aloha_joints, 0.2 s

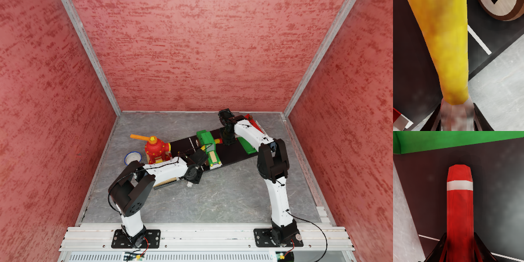R joints 22 132 113 -55 5 95, 484 -121 54, 30 2 -95, -91 -28 -29, 28. L joints -44 102 63 -37 -6 -21, 267 67 26, 23 -9 -97, -38 -92 -1, 35. Camera -119 58 886, 63 -1 -78, -1 -100 1
[-0.766, 1.781, 1.093, -0.654, -0.102, -0.371, 0.37, 0.392, 2.305, 1.974, -0.951, 0.088, 1.662, 0.30]

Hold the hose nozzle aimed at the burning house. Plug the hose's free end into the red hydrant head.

[-0.769, 1.767, 1.115, -0.683, -0.107, -0.364, 0.00, 0.392, 2.305, 1.974, -0.951, 0.088, 1.662, 0.00]
